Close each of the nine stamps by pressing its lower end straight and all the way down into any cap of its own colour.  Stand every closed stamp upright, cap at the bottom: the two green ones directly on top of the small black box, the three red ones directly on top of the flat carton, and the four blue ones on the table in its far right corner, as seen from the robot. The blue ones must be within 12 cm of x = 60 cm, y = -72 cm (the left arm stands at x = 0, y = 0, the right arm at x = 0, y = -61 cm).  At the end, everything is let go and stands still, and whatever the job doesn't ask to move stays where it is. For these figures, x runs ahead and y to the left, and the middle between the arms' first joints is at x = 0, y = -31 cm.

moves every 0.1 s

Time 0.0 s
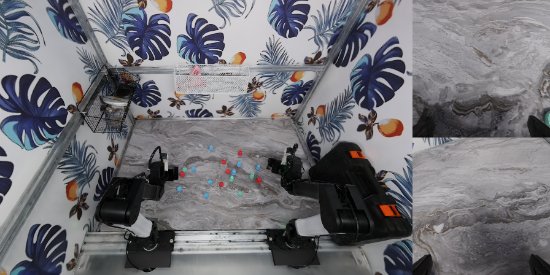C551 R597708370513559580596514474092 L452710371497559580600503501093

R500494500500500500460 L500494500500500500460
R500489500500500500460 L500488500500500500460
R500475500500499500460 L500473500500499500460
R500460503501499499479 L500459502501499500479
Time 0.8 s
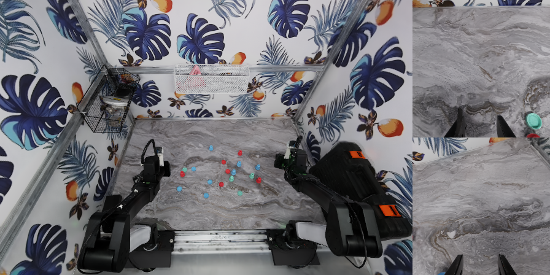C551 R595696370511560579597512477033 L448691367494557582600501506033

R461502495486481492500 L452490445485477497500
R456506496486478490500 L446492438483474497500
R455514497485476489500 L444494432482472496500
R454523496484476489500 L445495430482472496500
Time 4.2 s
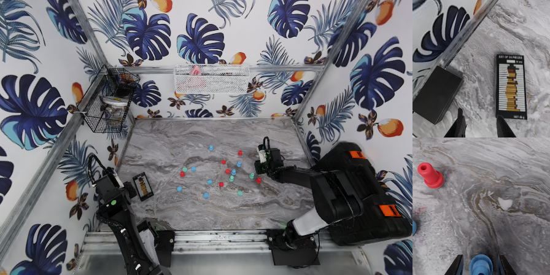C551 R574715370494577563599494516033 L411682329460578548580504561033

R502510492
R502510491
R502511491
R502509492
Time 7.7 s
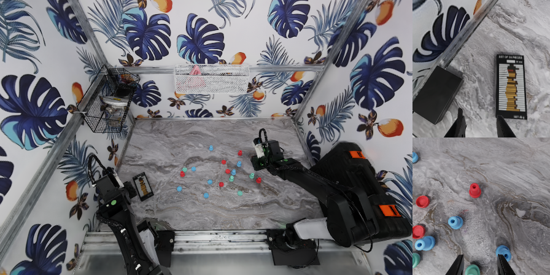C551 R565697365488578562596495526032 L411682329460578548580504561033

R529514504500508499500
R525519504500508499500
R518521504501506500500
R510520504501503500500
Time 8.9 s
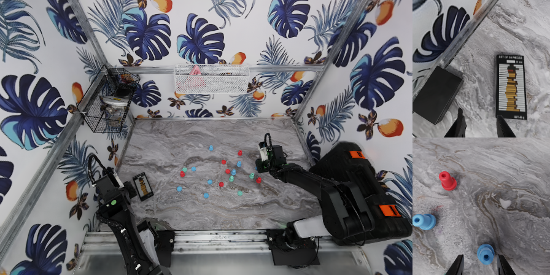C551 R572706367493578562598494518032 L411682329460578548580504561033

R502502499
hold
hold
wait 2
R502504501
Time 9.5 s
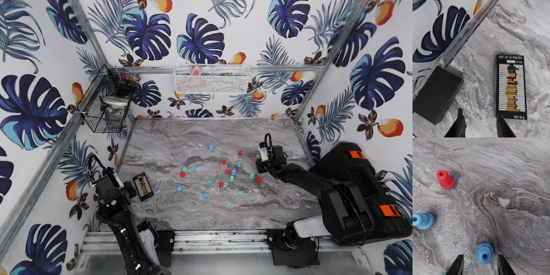C551 R573706366494578562598494517032 L411682329460578548580504561033

R504508501
R504517501
R501524501
R498523502
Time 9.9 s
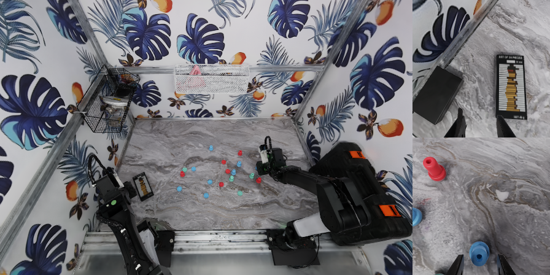C551 R575713365495580560598494517032 L411682329460578548580504561033

R497518503502500501500
R497508506503500502500
R497503507504500502500
R497500506503500502500
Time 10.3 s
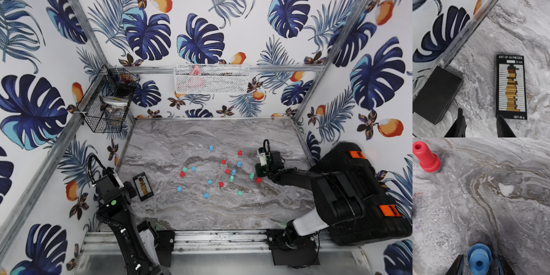C551 R575717366495579561598494517032 L411682329460578548580504561033

R497499504
R498499502
R498499501
R498500501
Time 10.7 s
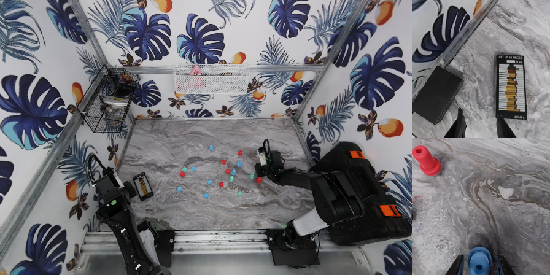C551 R574717367495578562598494517032 L411682329460578548580504561033

hold
hold
hold
hold
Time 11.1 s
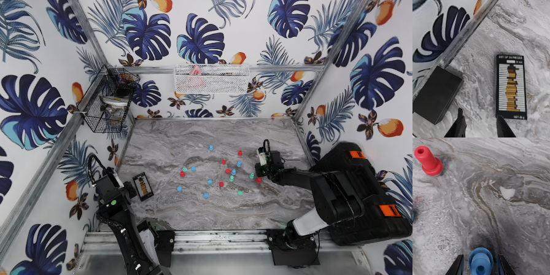C551 R574717367494578562598494517032 L411682329460578548580504561033

hold
hold
R500499500500500500468
R500499500500500500468
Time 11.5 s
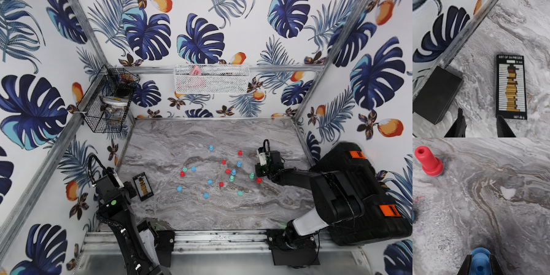C551 R574717367494578562598495517016 L411682329460578548580504561033

R500499500500500500484
R500499500500500500484
R500499500500500500484
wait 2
R500493500
R500487500
R500469500
R500451502
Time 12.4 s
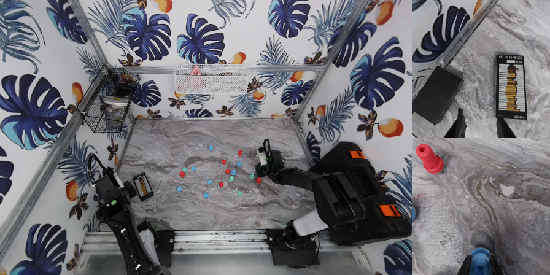C551 R574714366494579561598495517016 L411682329460578548580504561033

R495440503502498500490
R491442498501497500490
R478460488497493499490
R467473480495489498490
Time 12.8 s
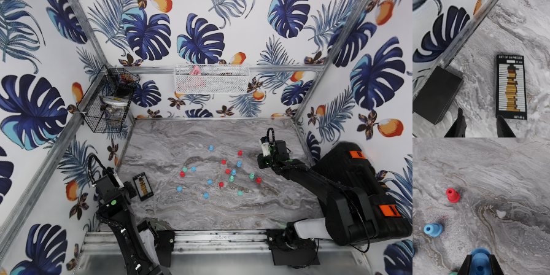C551 R570696368491576564598495520016 L411682329460578548580504561033

R450484476495484498490
R442489475497483498490
R432491475499481499490
R425493476500479499490
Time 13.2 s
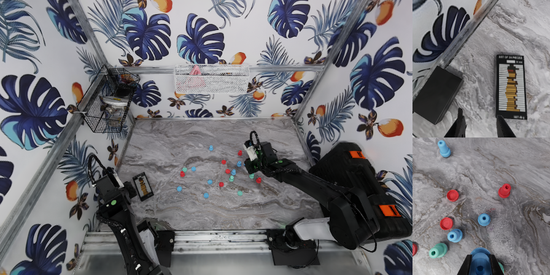C551 R550694359477579557591496542016 L411682329460578548580504561033

R422495479501479499490
R422499480501479499490
R425500482502481499490
R427498485503482500490
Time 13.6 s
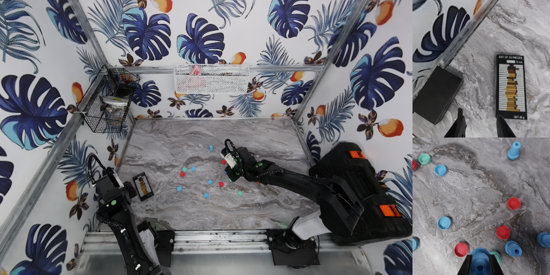C551 R526696350464581547577496564016 L411682329460578548580504561033

R436503490504484501490
R445509492504486501490
R463518496504490501490
R474523499504493501490
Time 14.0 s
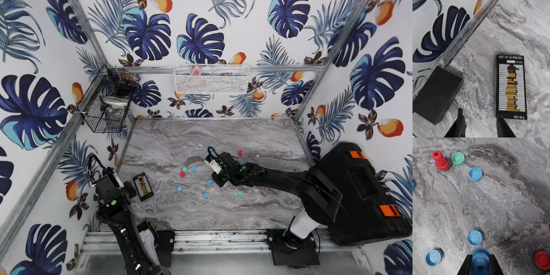C551 R512703347459581542568496573016 L411682329460578548580504561033

R484517503505496502490
R490514502504497502490
R493508500503497501490
R494503500503497501490
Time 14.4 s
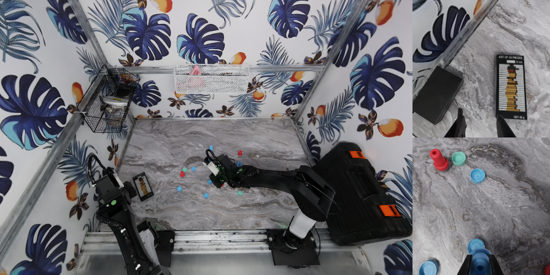C551 R509707348457579543567496574016 L411682329460578548580504561033

R495501499503497501490
R496502498502497500490
R497503497501497499490
R497503497
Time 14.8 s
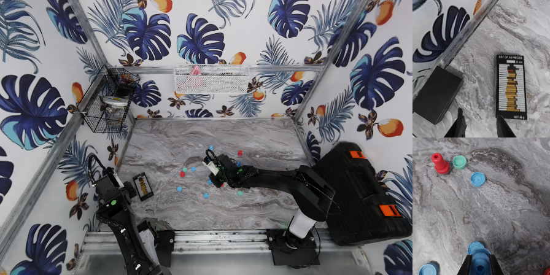C551 R509706348456578544567495574016 L411682329460578548580504561033

R498503497
R498503497
R499502498
R500502499
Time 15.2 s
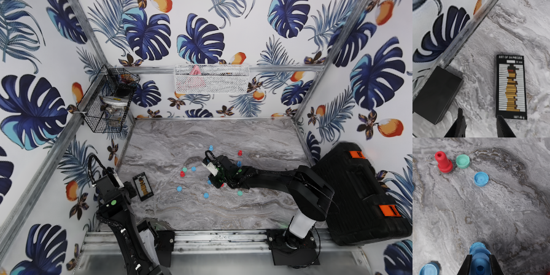C551 R508707348456578544565495576016 L411682329460578548580504561033

hold
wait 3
R499503499
R498505499
R498509498
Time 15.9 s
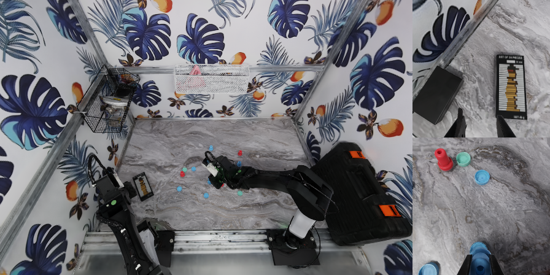C551 R508708347456579543565494576016 L411682329460578548580504561033

R497512498
R498512499
R498511501
R498507502
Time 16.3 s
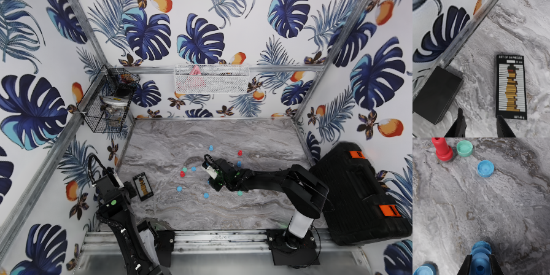C551 R508713346456580542564494577016 L411682329460578548580504561033

R498504503
R498501503
R499499502
R499499502
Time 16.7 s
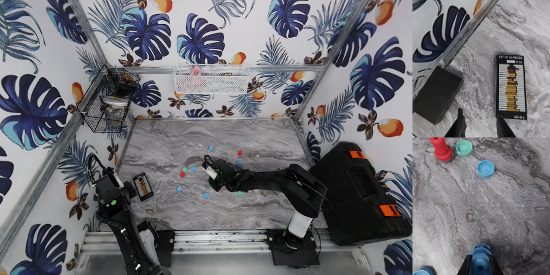C551 R508714347456579543564494577016 L411682329460578548580504561033

hold
hold
R500500502
R500502502
R500503502
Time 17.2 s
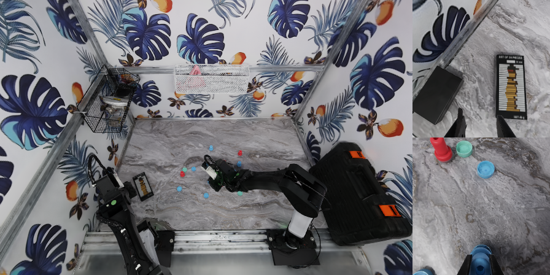C551 R507714347456579543564494577016 L411682329460578548580504561033

R500504502
R500505502
R501506501
R504512499499501499490
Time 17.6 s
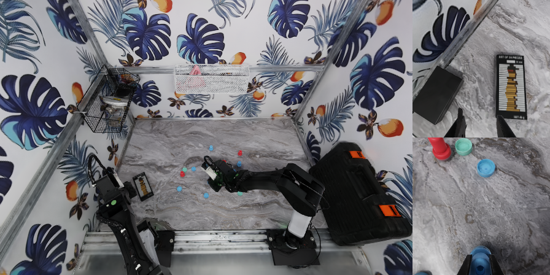C551 R507716347455578543564494577016 L411682329460578548580504561033

R507517496498501497490
R508516496497502497490
R506511497498501497490
R507511496497501496490
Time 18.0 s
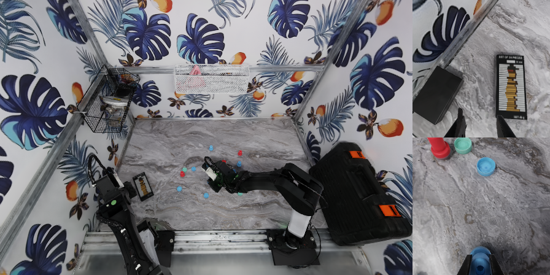C551 R507717347455578543564495576016 L411682329460578548580504561033

R507511496497501496490
R507511495497501496490
R507511495497501496490
R507511496497501496490
R507511496497501496490
R500494501500501500490
R493478506503501504490
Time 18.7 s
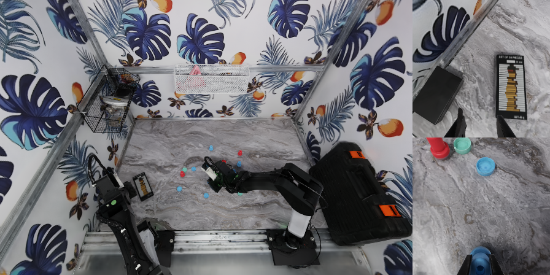C551 R507717347455578543565495576016 L411682329460578548580504561033

R493464505503500504490
R493449505503500504490
R493451505504500504490
R491453507505500506490
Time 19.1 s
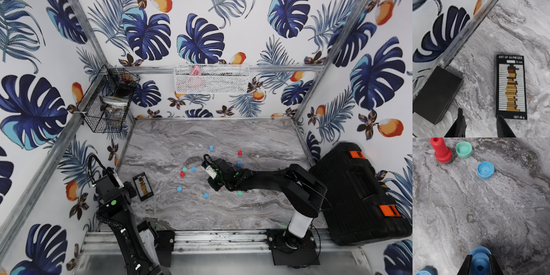C551 R507712347456579542565495576016 L411682329460578548580504561033

R492464507505500505490
R494472506504500504490
R493472507505500505490
R491470508506501506490
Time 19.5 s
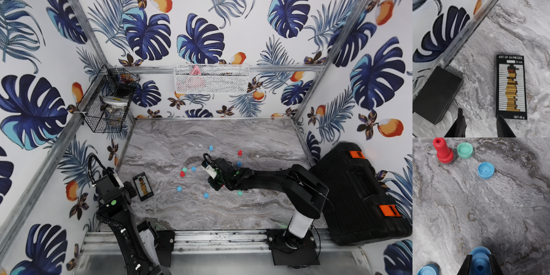C551 R507711346457580542565495576016 L411682329460578548580504561033

R491471508506500506490
R493478506505500505490
R497482504502500503490
R500485502
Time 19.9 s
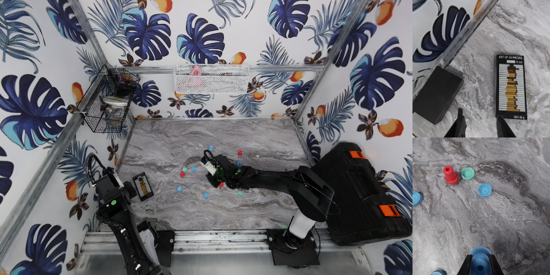C551 R505703348453575546565495576016 L411682329460578548580504561033

R503474502500501500490
R505464503
R522467513499506499490
R538477522498510498490
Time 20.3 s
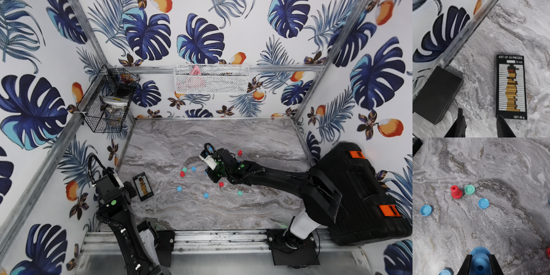C551 R505691350451572548567495575016 L411682329460578548579504561033

R561498534496515496490
R575512542495518496490
R579519545495519497490
R580524542495518497490
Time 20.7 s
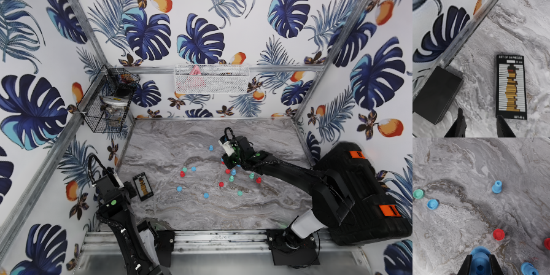C551 R528689367465574558583495556016 L411682329460578548579504561033

R576524540495516497490
R573522539496515498490
R571523541496515499490
R570526543495515499490
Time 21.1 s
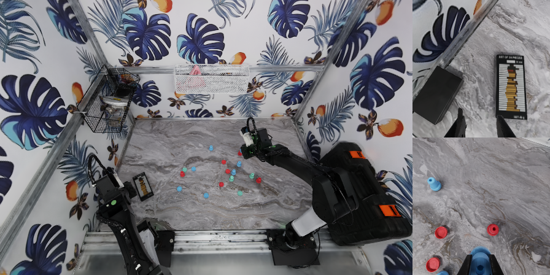C551 R554692381480575563593494536016 L411682329460578548579504561033

R569525547496515500490
R568521550497515501490
R568518551498515501490
R568519551498515501490
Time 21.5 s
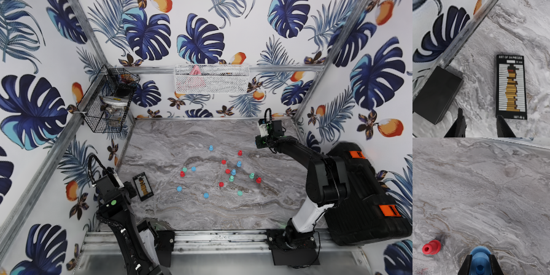C551 R577695398495576565599494515016 L411682329460578548579504561033

R569521549498515501490
R570524547496516501490
R571527546495517501490
R572529545494518501490
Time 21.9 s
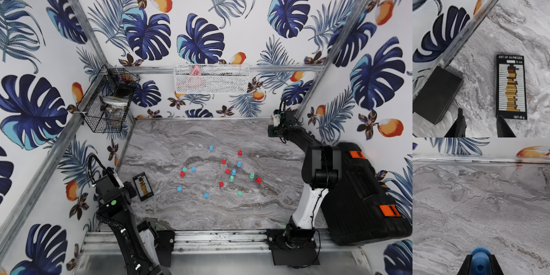C551 R600696417507574567600494496016 L411682329460578548579504561033

R567537538493517502490
R563544531493517502490
R546555518492513502490
R531562509492510502490
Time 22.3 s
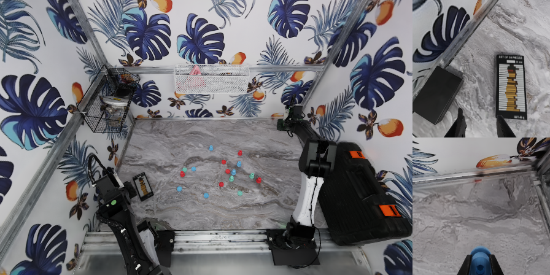C551 R618702429517575564598494480016 L411682329460578548579504561033

R516558500492506502490
R508549499494504502490
R505535500497502501490
R505527501
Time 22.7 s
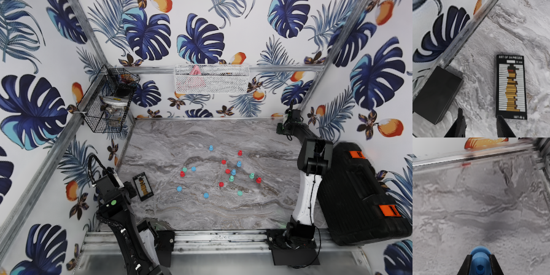C551 R620710429518578560597494478016 L411682329460578548579504561033

R504525500
R504527498
R504528497497501501490
R503529496496501501490
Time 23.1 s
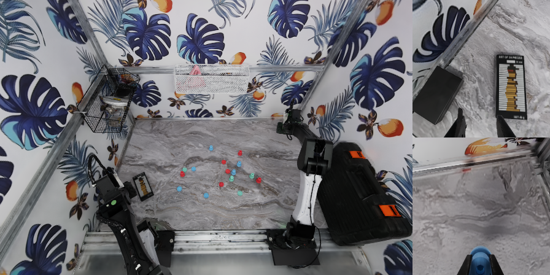C551 R620710430519576562597494477016 L411682329460578548579504561033

R503529496496501501490
R503530495496501501490
R502527495496501501490
R501520495497501501490
